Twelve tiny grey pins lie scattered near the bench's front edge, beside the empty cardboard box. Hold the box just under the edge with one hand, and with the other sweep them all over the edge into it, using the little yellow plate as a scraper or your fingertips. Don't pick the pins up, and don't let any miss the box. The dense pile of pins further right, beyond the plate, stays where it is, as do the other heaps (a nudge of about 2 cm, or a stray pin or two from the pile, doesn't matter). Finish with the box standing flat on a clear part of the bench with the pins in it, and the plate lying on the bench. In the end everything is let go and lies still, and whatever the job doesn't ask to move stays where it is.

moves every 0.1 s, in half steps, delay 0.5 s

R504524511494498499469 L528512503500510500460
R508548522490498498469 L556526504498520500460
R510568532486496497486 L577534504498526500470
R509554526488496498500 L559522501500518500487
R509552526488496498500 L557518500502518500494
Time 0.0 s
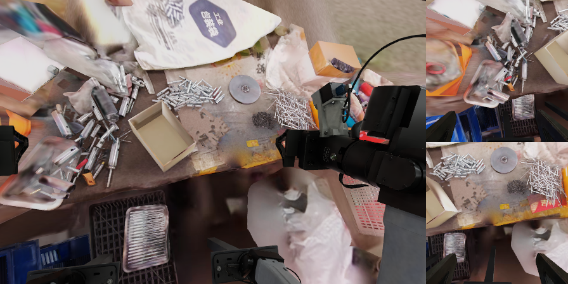C568 R567598288496588547600501507092 L430598278496589546600502505092

R511552528489496496500 L565522502504520501500
R514566533487496496500 L577530500502524500500
R512554525489496496500 L557522498500518500500
R512552525489496496500 L555522498500518500500
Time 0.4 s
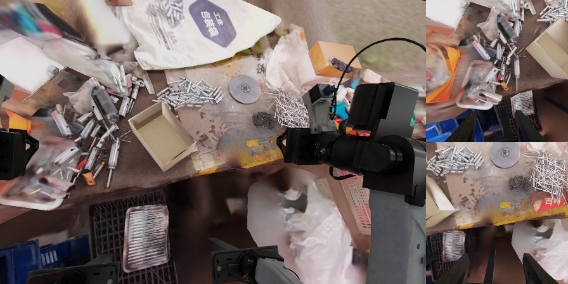C568 R567606291495591541600502508062 L439603280502590544600501494043

R513554529489496496500 L562524503502520500500
R514566533487494496500 L577532502500526500500
R512556525486496497500 L557524500500518500500
R512554525488496498500 L557528500498518500500
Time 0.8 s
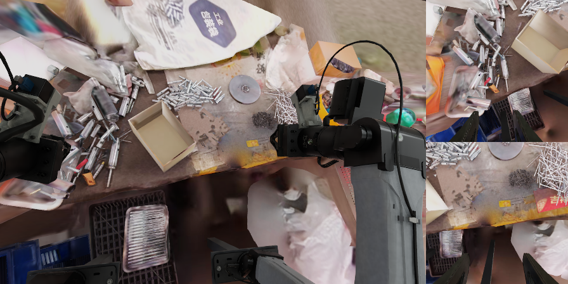C568 R569616295495594534600502509062 L450608280507590543598501480040

R513556531489496496500 L564534506498520502500
R514568533487494496500 L576542506496526501500
R512556525489496496500 L558536503496520501500
R512554525489494496500 L558534503496520501500
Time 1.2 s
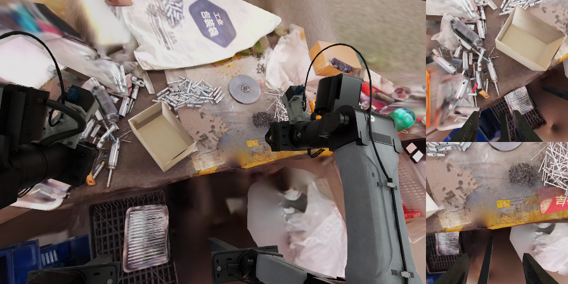C568 R570626299495596527599502510062 L461612281513590541595501467040

R513556529489494496500 L566534504498522500500
R514566537486494497500 L579542504496526501500
R512548533491496496500 L559536501496522501500
R514538537494496497500 L559536501496522501500
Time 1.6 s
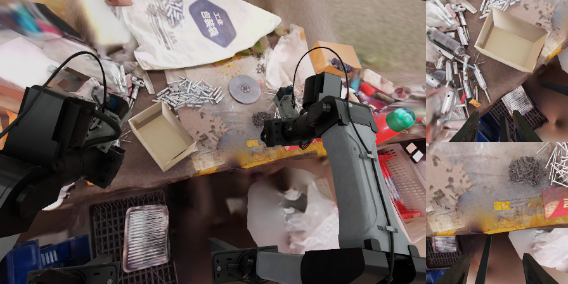C568 R571636304496598519599502512062 L472617282518590539590502456040

R514532543499494496500 L567538502496526499500
R514544545497494495500 L581546503496532499500
R512536537497496495500 L563538499496526501500
R509534528497496495500 L547546500496526499500
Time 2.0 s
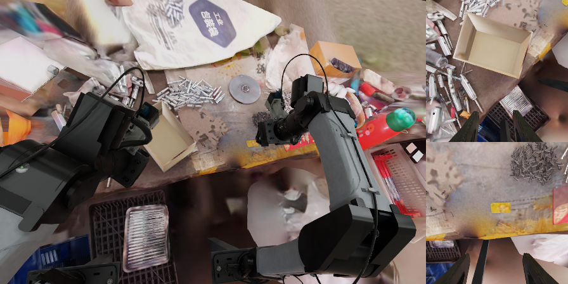C568 R573648306496600508599503513062 L483622283522591536584502445040

R507530528501496496500 L538550505496526499500
R507530526501496496500 L534556504494528499500
R506524521 L527550499494524501500
R505520517 L523540496496518499500
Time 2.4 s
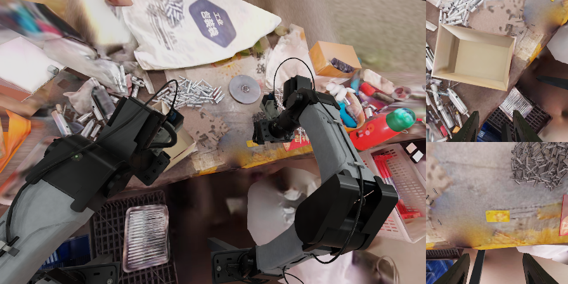C568 R574656309497600501599503514062 L493628284525591532577501436040

R503516517 L521532498498512498500
R502516511 L519532497496510497500
R501520504 L517532495496508499500
R500518500 L515524495496508499500
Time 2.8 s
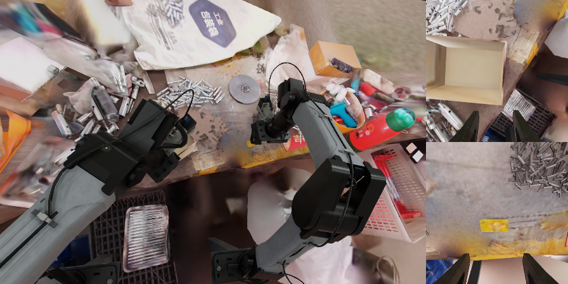C568 R575663310498600497599502515062 L498635286528592529570501429040

R500522500 L512516492496506499500
R500524502 L509510494498506498500
R500526502 L509508494498506498500
R500526500 L509508494498506498500
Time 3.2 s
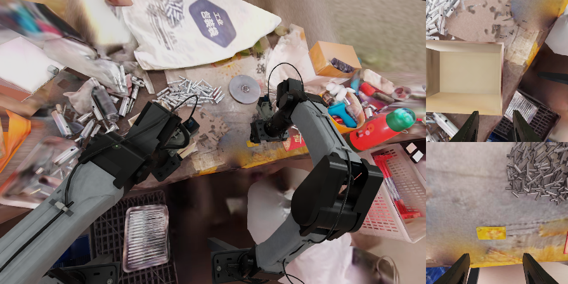C568 R575665312499600499599501515062 L500639287529592528567501426040

R500520500 L509506494498506498500
R500514500 L509506494498506498500
R500510500 L509506494498506498500
R500510502 L509508494498506498500
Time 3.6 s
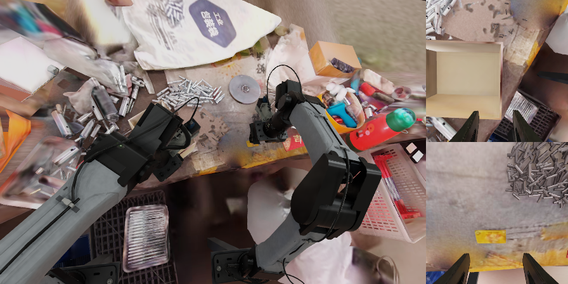C568 R575667312499600500599501515062 L501641288529592527567501426040

R500510502 L509508494498506498500
R500510502 L507506493498506500500
R500510502 L507504493
R500510502 L507504493
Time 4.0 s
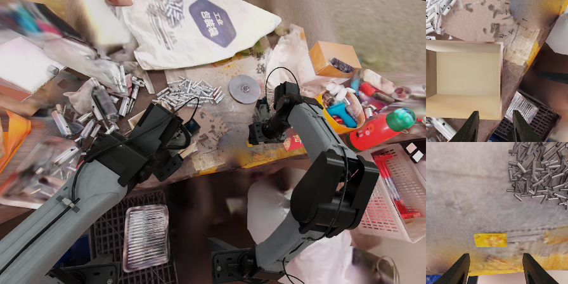C568 R575668312499600499599501515062 L501641288529592527567501426040

R500510502 L507504495
R500510502 L507504495
R500510502 L505504495
R500510502 L505504495
R500510502 L505504495
R500508500 L505504495
L505504495
L505504495
L505504497
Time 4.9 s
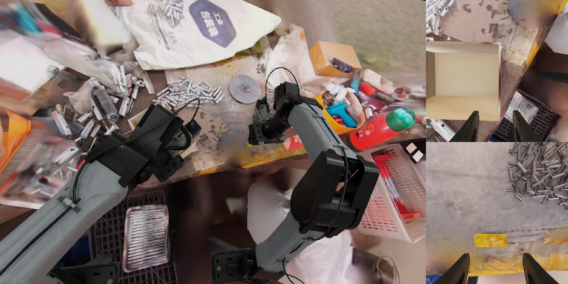C568 R575669312499600499599501515062 L501641287530592527566501425040

L502504498
hold
hold
hold
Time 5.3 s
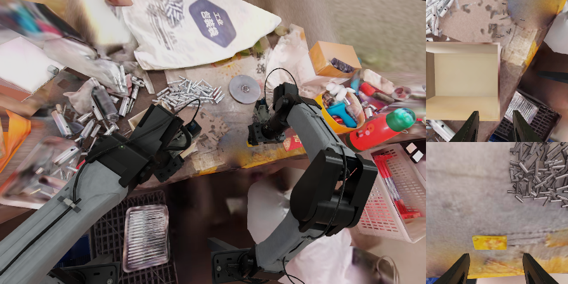C568 R575670312499600499599501516062 L501641287530592527565501424040

R492512499498496500500 L507530507498500500494
R487522496498494500500 L516556515498500500494
R485524493498494500500 L514562511
R489520494 L511558506
R494516499 L512544510
R496512501 L512536510
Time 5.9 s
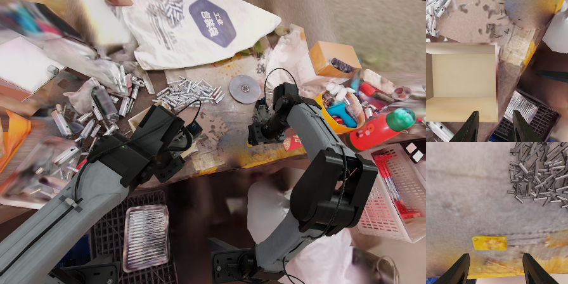C568 R575670312499600499599501516062 L502642287531592526565500424039

R496512499 L509534506
R496510499 L509530506
R496510499 L507526507
R496512497 L505522505
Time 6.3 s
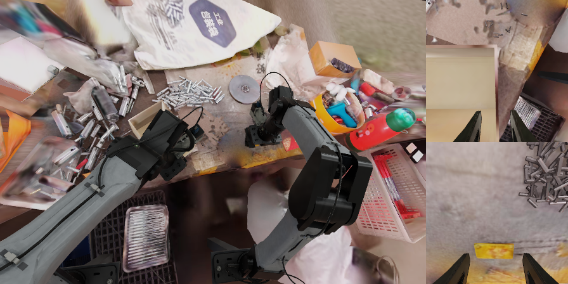C568 R574674311499600498598501518062 L505652289531592525564500423035

R496516497 L503518505
R496516497 L503516505
R496516497 L501506504
R497516495 L500494502
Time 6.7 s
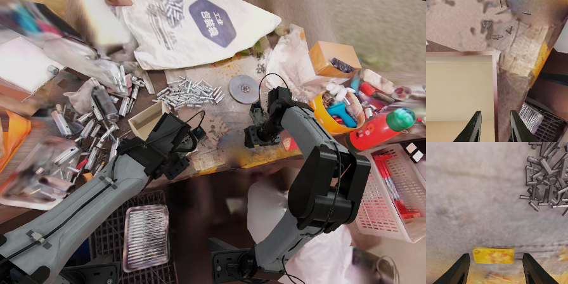C568 R574675312500600498598501518062 L507657291531592525563500423035

R497516495 L500490502
R497516495 L502488502
R497516495 L503488505
R495516495 L503488507
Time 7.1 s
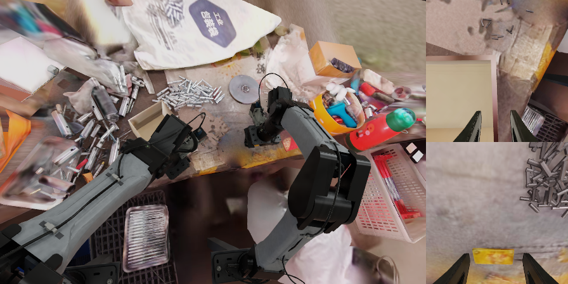C568 R574675312500600499598501519062 L507660291531592525563500422035

R497516495 L503488507
R497516495 L501488506
R497516495 L501488506
R497516495 L501488506
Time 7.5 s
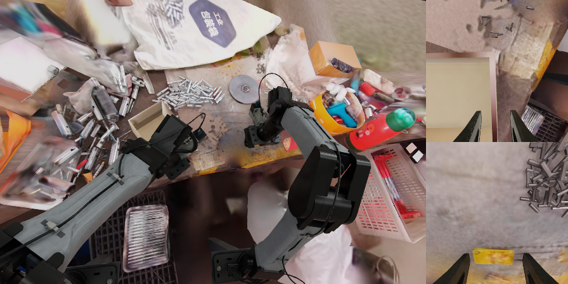C568 R574675312500600499598501519062 L507661291530592524563499422035

R495516495 L501488506
R497516495 L501488506
R497516495 L503488507
R497516495 L502486509
R497516495 L502486509
R495516495 L504486509
R497516495498502502493 L504486509504500499493
R495516495498502502493 L504486509504500499493
R497516493496502501486 L504486509504500499486
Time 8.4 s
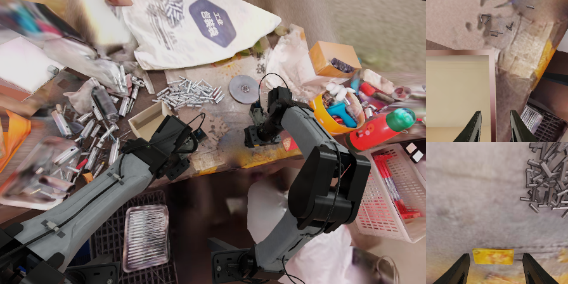C568 R574675312500600499598501519062 L507661290530592523564499423035

R498516491496502501486 L504486511504500499486
R498516491496502501486 L504486511504500499487
R498516491496502501486 L502488509504500499490
R498516489494502501486 L501492506504500499492
